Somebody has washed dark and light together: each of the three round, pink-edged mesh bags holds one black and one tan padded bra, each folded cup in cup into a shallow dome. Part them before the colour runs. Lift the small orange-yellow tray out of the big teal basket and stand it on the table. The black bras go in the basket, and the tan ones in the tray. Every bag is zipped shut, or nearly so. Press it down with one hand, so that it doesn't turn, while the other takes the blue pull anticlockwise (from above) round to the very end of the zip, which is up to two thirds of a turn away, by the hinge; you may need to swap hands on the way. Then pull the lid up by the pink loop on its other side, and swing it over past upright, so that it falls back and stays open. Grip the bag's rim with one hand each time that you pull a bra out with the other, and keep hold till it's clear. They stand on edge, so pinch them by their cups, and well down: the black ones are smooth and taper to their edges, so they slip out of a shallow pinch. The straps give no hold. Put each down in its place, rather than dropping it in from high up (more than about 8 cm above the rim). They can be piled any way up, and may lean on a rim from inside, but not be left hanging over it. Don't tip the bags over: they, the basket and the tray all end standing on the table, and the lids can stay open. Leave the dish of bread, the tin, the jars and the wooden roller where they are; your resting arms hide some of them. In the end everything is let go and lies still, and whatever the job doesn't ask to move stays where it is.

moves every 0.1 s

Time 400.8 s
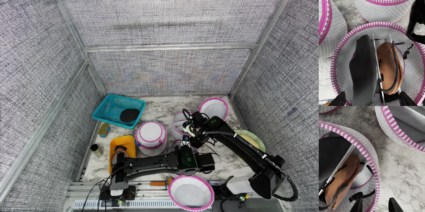C550 R546684333488599511577502564029 L525677313503587550600502491064

R506507495499502496500 L482516507495480507500
R507507496499502496500 L483512504497488508500
R507507497499502496500 L483510501498493509500
R507507497499501496500 L485509501498496509500
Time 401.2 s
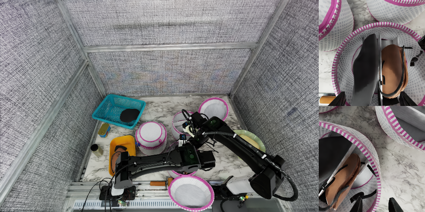C550 R546684333488599511577502564029 L524678314498588547600501503064

R507506497499501496500 L486509501498497508500
R507506497499501497500 L487509502499497509500
R506505498499501497500 L488508502499498508500
R504503498 L491506502499498506500
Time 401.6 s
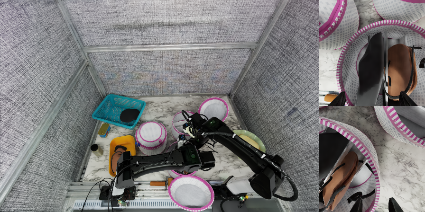C550 R547685332491599510577501563029 L522680314492588546600507505064

R503501499 L495502501
R502501499 L497499500
hold
hold
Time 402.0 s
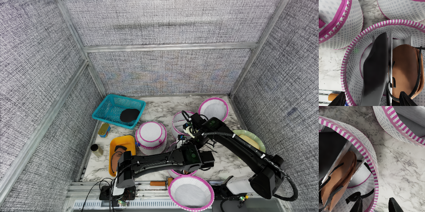C550 R547686332492599510578500563029 L520680314489588545599509506064

hold
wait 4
R499510502501501501500 L504505502501501498500
R497520504502502502500 L507511503501502496500
R497525504502502502500 L507523505501502496500
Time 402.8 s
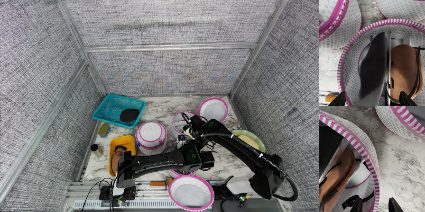C550 R548691331494599508578500562029 L521683315490588545599508506064

R496521505503501502500 L506530507501503497500
R494511507504501503494 L504532509501503496500
R495506507504500503494 L504532510502503495500
R495501507504500503500 L502527508502502496500
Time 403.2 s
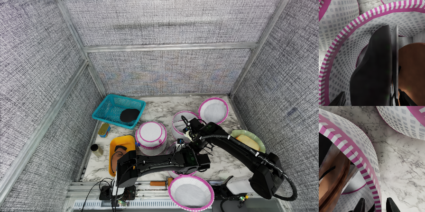C550 R549696331494599508579500562023 L520696316488589545599511505064

R495499505503500502500 L503520506502502496500
R496498505503500502500 L503509505502502496500
R496497504503500502500 L501503505501502497500
R496497504503500502500 L498501503
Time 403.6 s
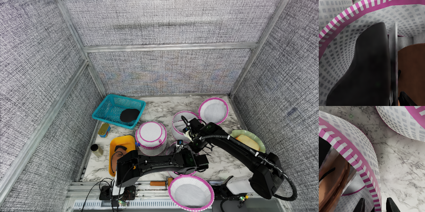C550 R548696331493599508579500561023 L521700317490588546600509504064

R496497504503500502500 L497499502
R497498503 L496499501
R498499502 L496499501
L496499501
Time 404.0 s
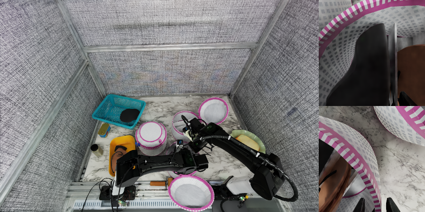C550 R548695332492599511579500561023 L521700318492588546600508504064

L496499500
L496499500
L497500500
L497500499
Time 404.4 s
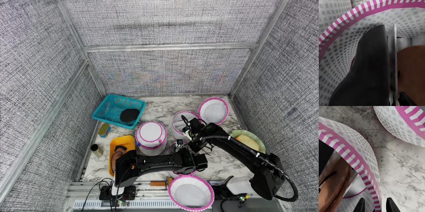C550 R547696332492599511579500561023 L521700318492588546600507503064

L497500499
L497500499
L498500499
L498500499
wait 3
R500500500500500500477 L499500500500499501460
